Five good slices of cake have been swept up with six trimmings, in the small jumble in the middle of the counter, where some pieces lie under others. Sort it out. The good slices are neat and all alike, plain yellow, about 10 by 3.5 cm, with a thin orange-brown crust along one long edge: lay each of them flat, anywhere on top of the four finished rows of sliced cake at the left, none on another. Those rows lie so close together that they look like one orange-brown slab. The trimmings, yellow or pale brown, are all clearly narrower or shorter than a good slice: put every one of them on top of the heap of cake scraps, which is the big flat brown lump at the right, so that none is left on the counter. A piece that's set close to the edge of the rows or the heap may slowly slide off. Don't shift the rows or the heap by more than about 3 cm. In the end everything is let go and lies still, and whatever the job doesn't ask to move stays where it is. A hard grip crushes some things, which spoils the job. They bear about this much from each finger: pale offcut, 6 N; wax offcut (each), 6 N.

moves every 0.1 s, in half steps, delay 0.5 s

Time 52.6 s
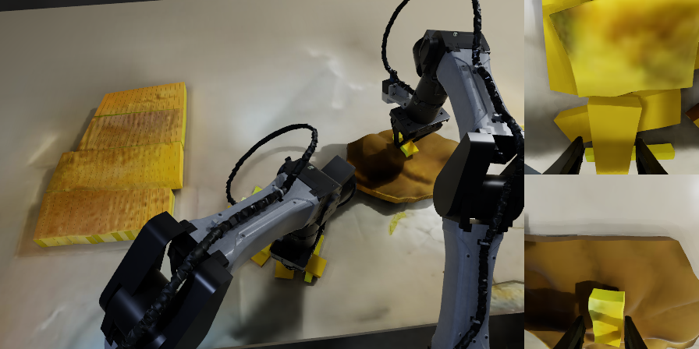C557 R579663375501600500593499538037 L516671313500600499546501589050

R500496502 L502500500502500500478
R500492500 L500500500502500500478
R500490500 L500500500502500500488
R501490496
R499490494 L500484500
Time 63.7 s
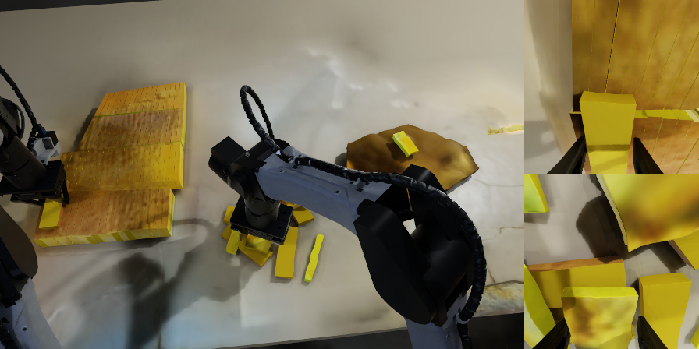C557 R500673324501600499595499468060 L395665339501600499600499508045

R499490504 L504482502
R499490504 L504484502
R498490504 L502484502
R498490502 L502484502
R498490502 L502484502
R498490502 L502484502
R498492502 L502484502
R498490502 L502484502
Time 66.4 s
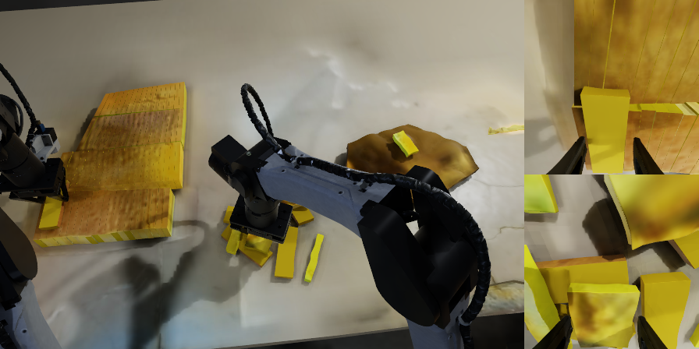C557 R500672324500600500595500470060 L396663340501600500600499507045

L539448495
R500492500 L566462486498504500500
R500484500 L583472482
R500478500 L583488478
R500466500 L581500480498502498500
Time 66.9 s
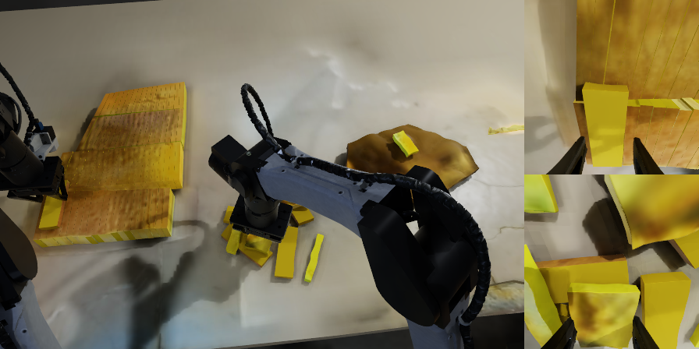C557 R500672324500600500595500470050 L396660340500600501600500508045

R498456502 L576506485
R498450504 L578508486502500500500
R500458502 L557506495
R512458503500496498500 L559504497504500501500
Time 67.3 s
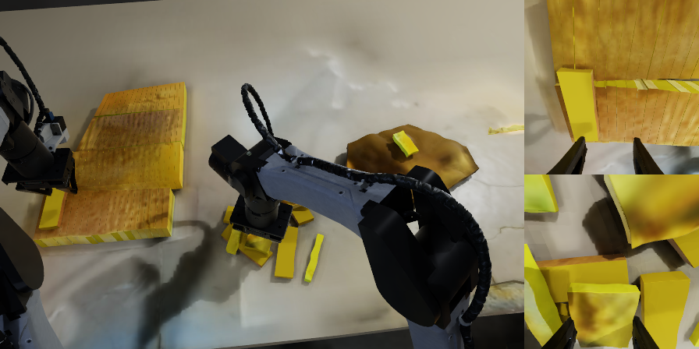C557 R500672324500600500595500470050 L406653338500600501600499505045

R521456507498494498500 L563506498
R529448514498492498500 L576510489502500500500
R524456515 L561508494
R536464521500490498500 L563506494502500500500
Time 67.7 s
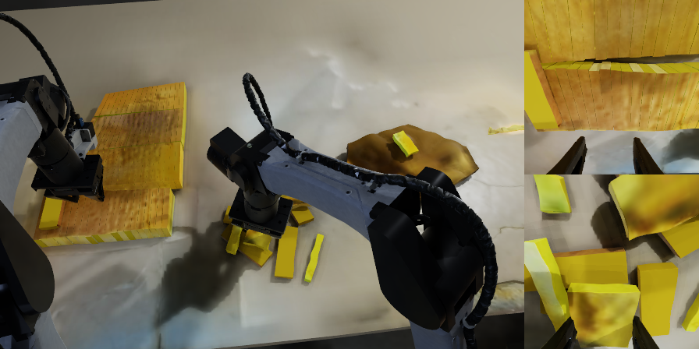C557 R499666324499600501595501470050 L422653334501600499600499501045

R549472524498484498500 L563506494502498500500
R562472534498480498500 L574510487500500500500
R549474530500484498500 L560508491
R547478530500480500500 L562508492
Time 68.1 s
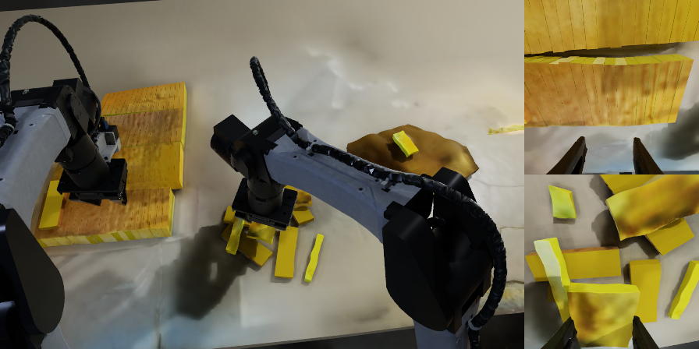C557 R502660326499600501596501471050 L432652332501600499600499500045

R550482533502474500500 L564508490502498500500
R562484538500472498500 L576510485500500500500
R550486533502478498500 L562508490
R550488533502474498500 L562508492502500500500
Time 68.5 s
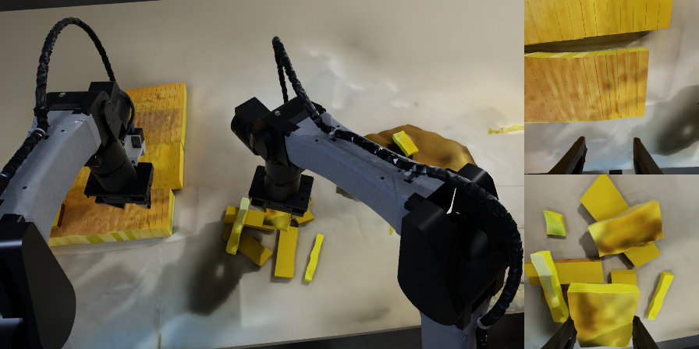C557 R511657331500600500597500476050 L445652330501600499600499496045

R552490535502470498500 L564510490500498500500
R561490542502468498500 L574508485500500500500
R552490537502476498500 L562508490
R554494537500474498500 L564508490
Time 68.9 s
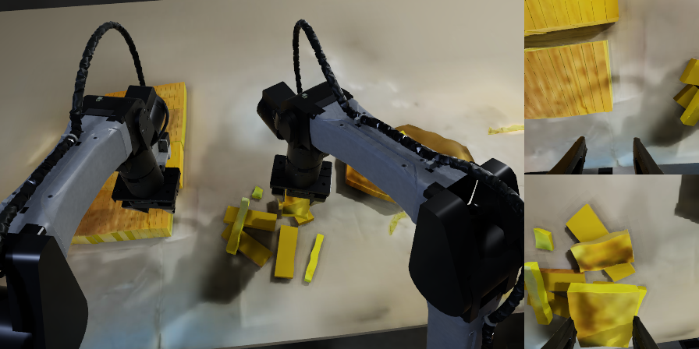C557 R520655336500600500599500485050 L457652328501600499600499493045

R554500537500470498500 L566508490500498500500
R561502542498466498500 L576508489500498500500
R550508535498474498500 L563508496
R552516535497474496500 L565510498500500500500
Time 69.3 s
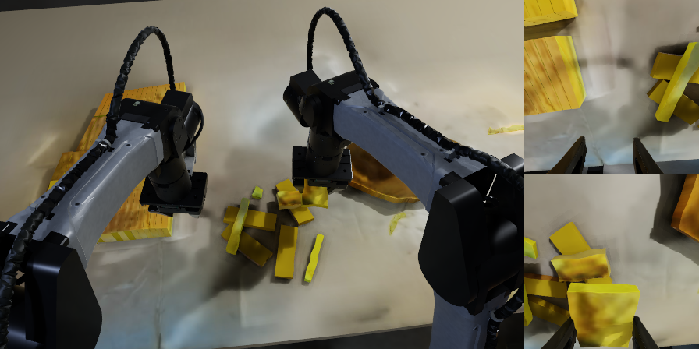C557 R527654341499600500600501496050 L466652325501600500600499492045

R552522535493472495500 L569516497
R559524542493470495500 L579522494496500501500
R550522535495476495500 L565526494494500503500
R553524531495476495500 L563532494494500503500
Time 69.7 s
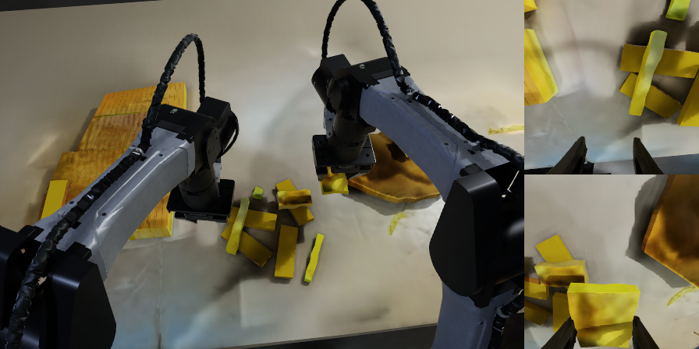C557 R536652346498600503600501507050 L478652322501600500599499489045

R552524533493474495500 L566534492494498503500
R557526544494474497500 L578536492494498503500
R546528532492480497500 L563534494494498503500
R547534528492482497500 L559546495494498503500
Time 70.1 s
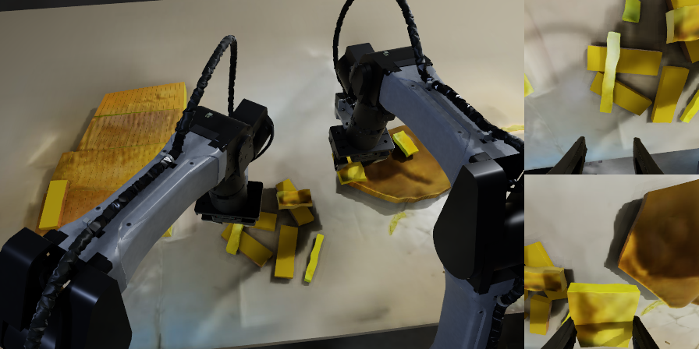C557 R546652353499600503598501519050 L492650320502600503599498486045

R541538525492482497500 L551552498493498505500
R539540529492482497500 L552558501495498505500
R528536522492486497500 L542550503
R518542516494492497500 L528552506
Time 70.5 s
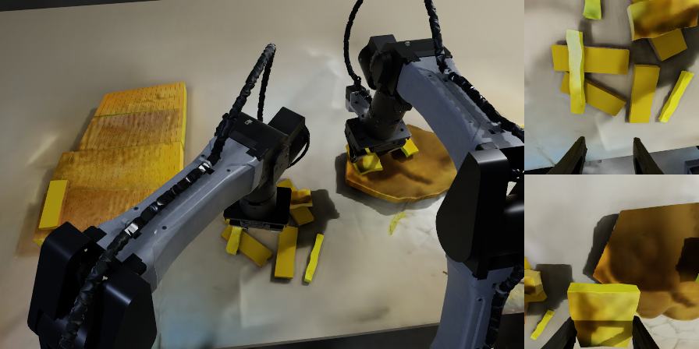C557 R555652359499600504596500528050 L503652318503600502599498484045

R507544509494494497500 L514552516
R503548510494496499500 L510558519
R503554508492496499500 L506562517
R503556506492498499500 L502564512496498503500
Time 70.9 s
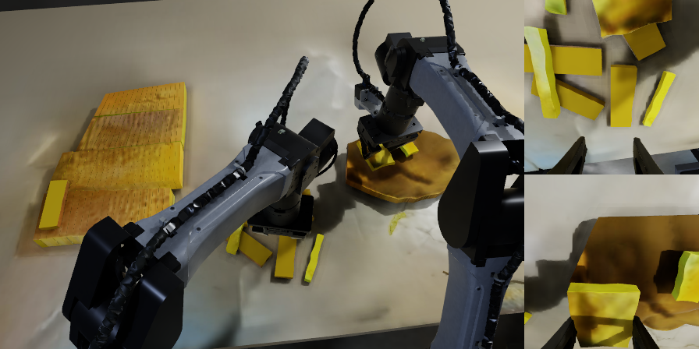C557 R559655362499600503594500534050 L509655317502600501599499485045

R501554506492498499500 L499562508495498505500
R501552504492498499500 L497562506493498505500
R501552506492500499500 L497562506493498505500
R499552504492500499500 L497562506493500505500
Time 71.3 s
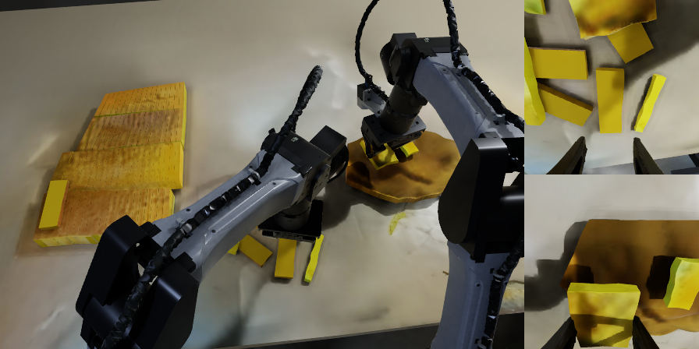C557 R561656364499600504593499537050 L513658317503600502599498484045

R500548502492500499500 L496556503493500507500
R500544500492500499500 L494550501493500505500
R502540500492500499500 L494546501493500505500
R502540500492500499500 L494544501493500505500
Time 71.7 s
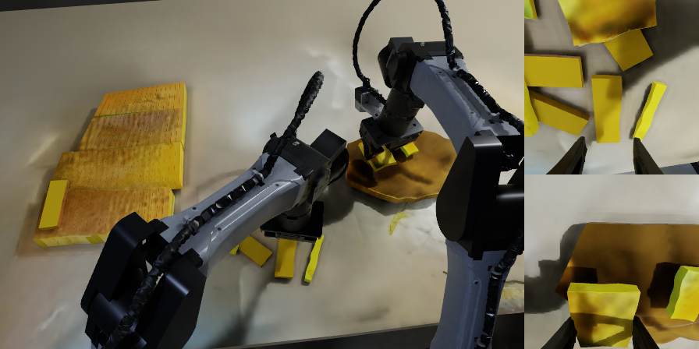C557 R561659364499600503593499538050 L513661319503600503599497484045

R502534498492500499500 L494540501493500505500
R500524498 L494540501493500505500
R500520498 L494540499493500505500
R500520498 L492540499493500505500
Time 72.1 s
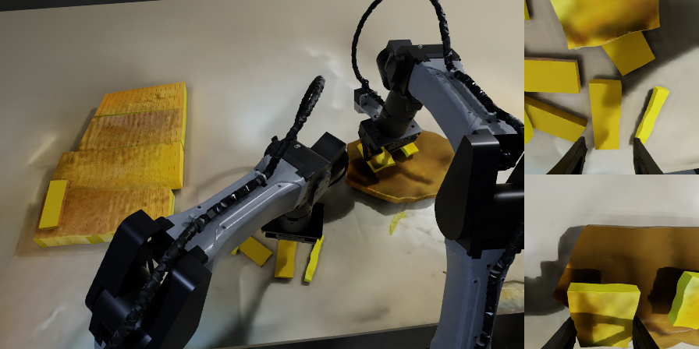C557 R561661365499600503593499538050 L514663319503600503599497484045

R500520498 L492540501493500505500
R502520498 L492540499493500507500
R502520498 L492540499493500507500
R500520498 L492540499493500505500
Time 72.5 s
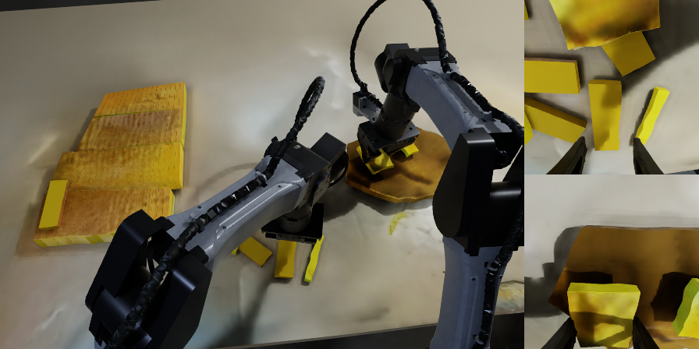C557 R561662365499600502593500538050 L514664319503600503599497484045

R500520498 L492540499493500505500
R500520498 L492540499493500507500
R502520498 L492540499493500507500
R502520498 L494538501493500505500
R500520498 L494538501493500505500
R500520498 L494538501493500505500
R500520498 L494540501493500507500
R502520498 L494538501493500505500
R500520498 L494534501495500505500
R500518498 L496524501
R500514498 L494522501
R500508500 L494522501
R502508500 L494522501
R502508500 L494522501
R500508500498500500512 L492532501
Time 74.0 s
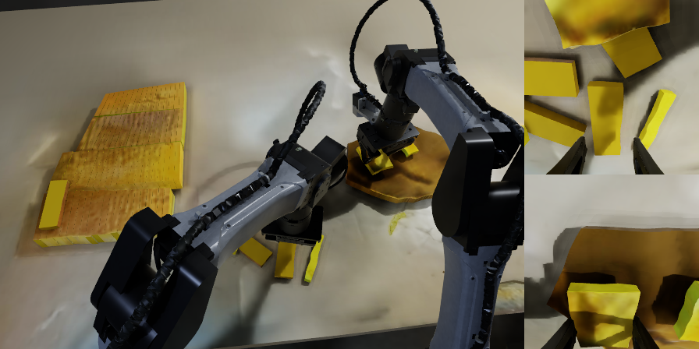C557 R561664365499600501593500538050 L514666319502600501599498485045

R500508500498500500512 L490540499496498503500
R500506500500500500507 L488540498496498503500
R500506500 L490540501
R500506498 L492540503
L492542503
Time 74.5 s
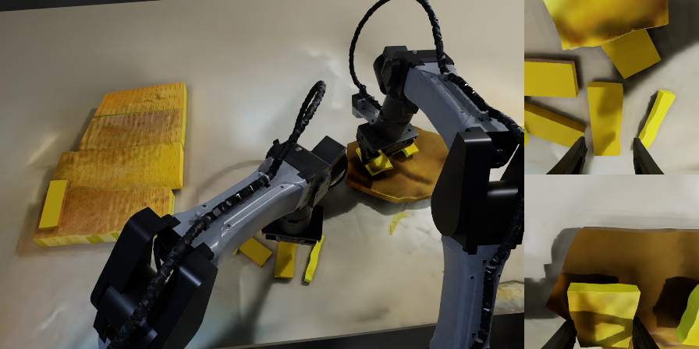C557 R561664365500600501593500538055 L514666319502600502599498485045

L492538501
L494538501
L494540501
L494540501496498503500
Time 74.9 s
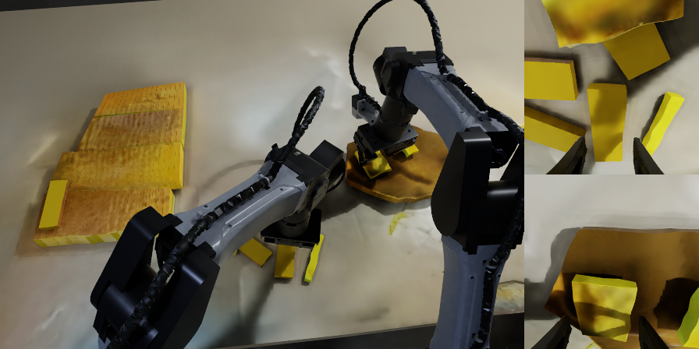C557 R561665365500600501593500538062 L513668318502600501599498485045

L492540499495498505500
L492538499495498505500
L492534499495498505500
L492532499495500505500
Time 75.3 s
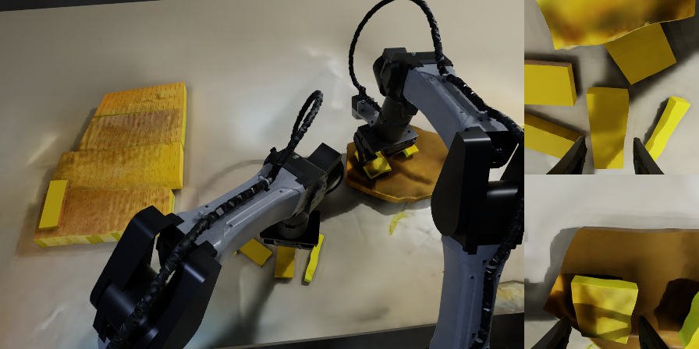C557 R561665365500600501593500538062 L513670319502600502599498485045

L492530499495500505500
L492528499496500503500
L492528499496498503500
L492528499496500503500
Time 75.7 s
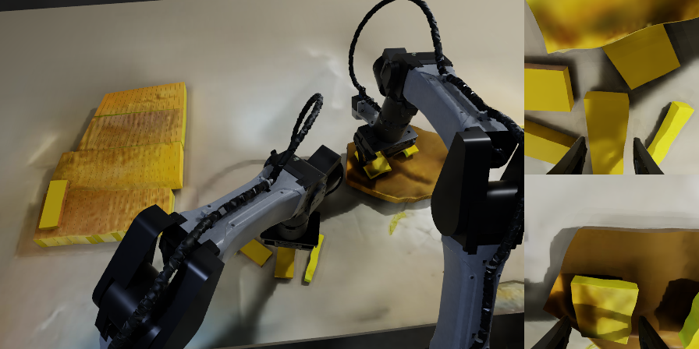C557 R561665365500600501593500538062 L513672319502600502599498485045

L492528499495500505500
L490528497495500505500
L490528497495500505500
L490528497495498505500
L490528497495500505500
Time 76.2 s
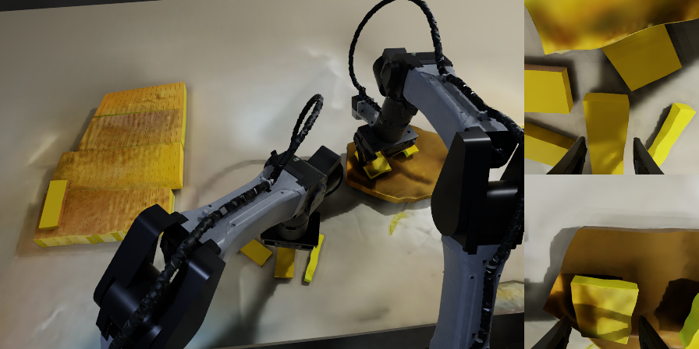C557 R561665365500600501593500538062 L513672319502600502599498485045

L490528497495500505500
L490528497495500505500
L490528497495500505500
L490528497495500505500
L492524499496500503500
L494516499
L496506503
L498504504
L498504504
R500496500 L498504504500498500482
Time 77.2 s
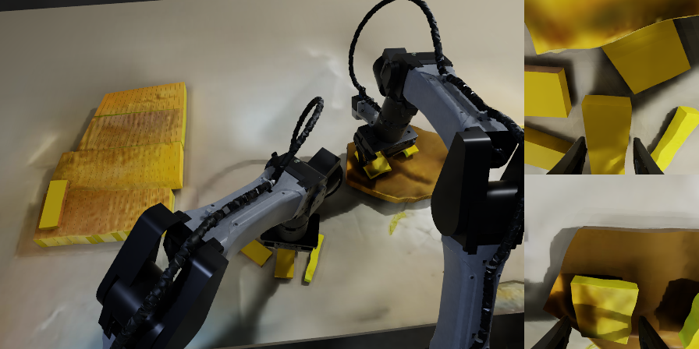C557 R561665365500600501593500538062 L512675318501600500599499485045

R500494500 L498504504500498500482
R500488500 L498504502500500500490
R500484500
R500480500 L500490500
R500474502 L500478500
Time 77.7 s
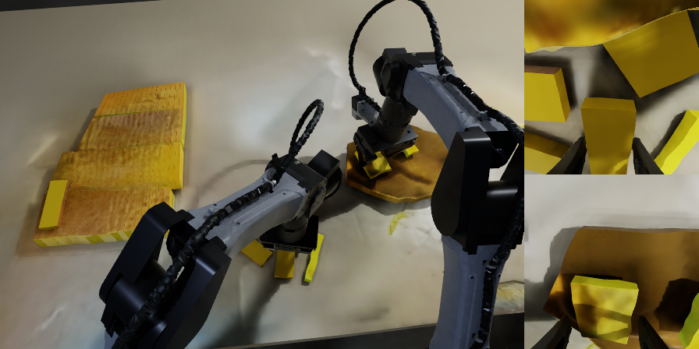C557 R561665365500600501593500538062 L512675318500600499599500485041

R496466501 L500452500
R494460501 L500428502
R492460497 L489404507
R492458497 L475392509502498498500
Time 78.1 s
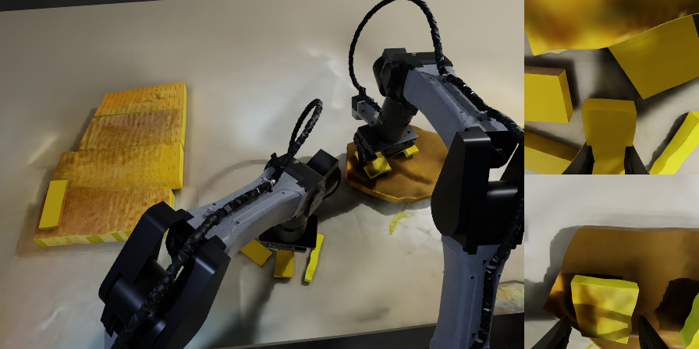C557 R561665365500600500593500538062 L512675318500600500599500486029

R493464495 L467400504
R475464487500504500500 L449402506
R458466479500508500500 L434408510504498497500
R445462473502510500500 L422412512506500497500
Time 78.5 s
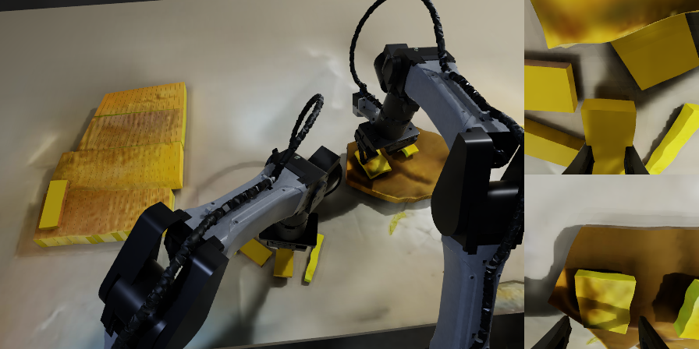C557 R561662365500600500593500538062 L512670319499600499599500486029

R458464479502510500500 L440428509506500497500
R457468472502514500500 L437446504
R454476468500518500500 L431458501502502498500
R443480460500520500500 L417462504
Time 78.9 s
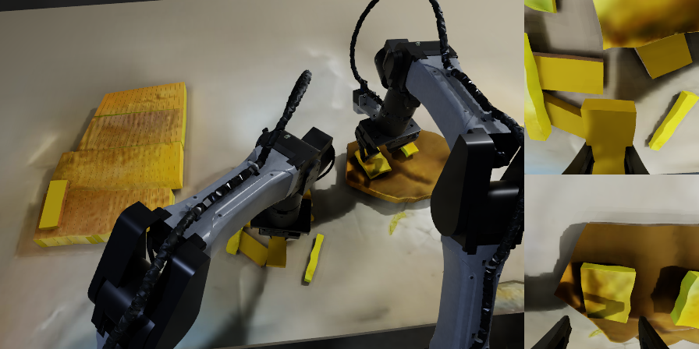C557 R559660364500600499593501537062 L505662320498600497599501489029

R449480471502516500500 L434460508504502497500
R447480475504518501500 L434460510506502497500
R447482475504522501500 L433464508508504497500
R439484470504526501500 L422468508506502497500
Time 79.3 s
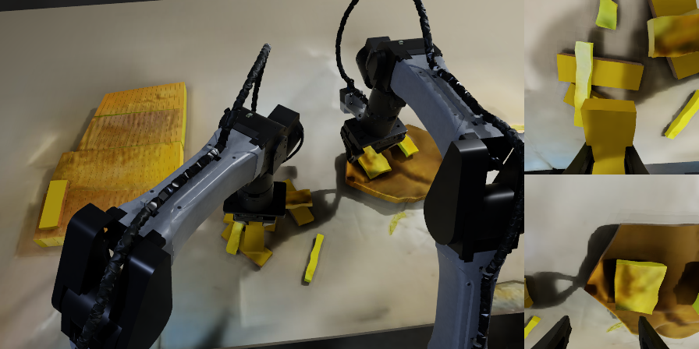C557 R552657360500600499594501534062 L495657323499600497600501491029

R450484478504520501500 L438466510508502497500
R446484479506522501490 L437466516511502495500
R446484477506524501490 L436468514510504497500
R439486470506528501494 L426468515510502497500
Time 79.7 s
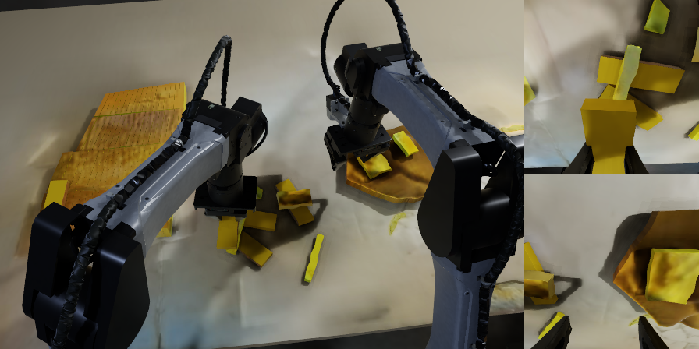C557 R543656355500600498595501530062 L484656325499600496600501495029

R450484478506522501500 L440466515510502497500
R448484479506524501500 L437466516510502497500
R446486479506526503500 L435468516510504497500
R439486472504528502500 L423468518510504497500
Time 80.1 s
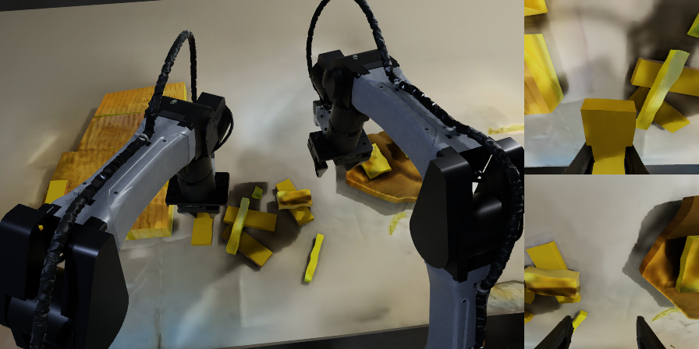C557 R534656350500600498598500521052 L471656327499600495600501497029

R450486478504522502500 L439468517510502499500
R447486475504524502489 L439468519510502499500
R445486475504526502489 L437468520510504499500
R435486470504528502494 L426468525510504499500
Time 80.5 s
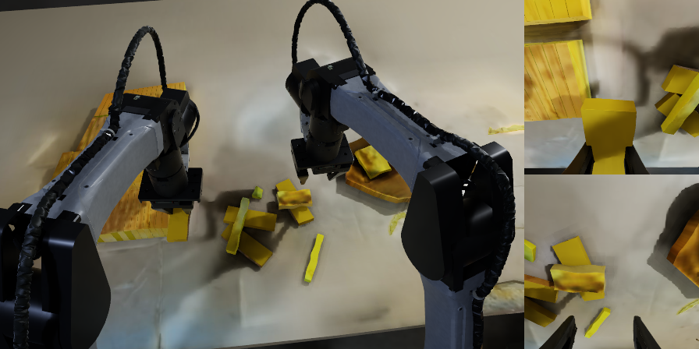C557 R525656346501600498599500513052 L460655329499600495600501500029

R446486477504522502500 L439470522510502499500
R444486479504522502500 L437476520508502499500
R442488481504524502500 L435484518
R434490478504526502500 L425486523504504501500
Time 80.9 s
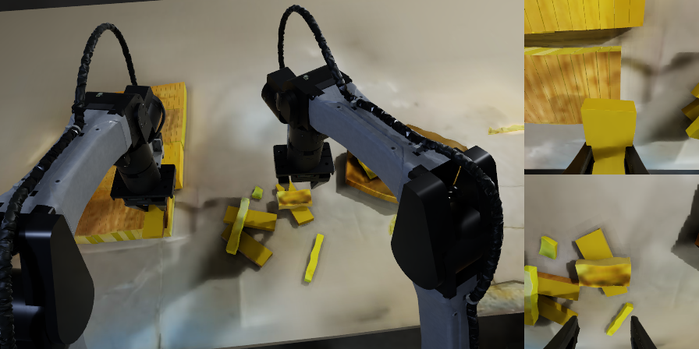C557 R517656341501600498600499504042 L449655331500600495600500502029

R446496479502520502500 L439486520
R448506477498520500489 L437488518502502500500
R448514479498522498489 L437488518
R441516476498522498493 L425490523502504500500
